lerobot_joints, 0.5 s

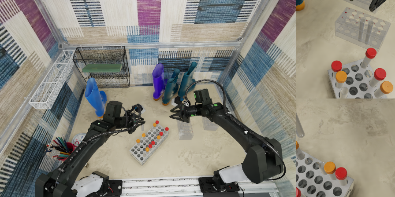R joints 16 83 66 -31 -48 -41, 315 -79 225, 20 84 -51, 97 -24 -1, 35. L joints -23 66 55 -29 36 24, 267 87 238, 34 -78 -52, -91 -42 4, 14. Camera -107 58 887, 63 -1 -78, -3 -100 -1
{"right_j1.pos": 16.4, "right_j2.pos": 83.0, "right_j3.pos": 66.2, "right_j4.pos": -31.5, "right_j5.pos": -48.2, "right_j6.pos": -40.5, "right_grip.pos": 38, "left_j1.pos": -23.2, "left_j2.pos": 66.4, "left_j3.pos": 55.5, "left_j4.pos": -28.7, "left_j5.pos": 35.7, "left_j6.pos": 24.4, "left_grip.pos": 15}

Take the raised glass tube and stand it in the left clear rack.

{"right_j1.pos": 20.9, "right_j2.pos": 99.3, "right_j3.pos": 85.6, "right_j4.pos": -48.5, "right_j5.pos": -58.1, "right_j6.pos": -58.4, "right_grip.pos": 38, "left_j1.pos": -21.5, "left_j2.pos": 80.4, "left_j3.pos": 67.6, "left_j4.pos": -31.0, "left_j5.pos": 45.9, "left_j6.pos": 34.8, "left_grip.pos": 11}
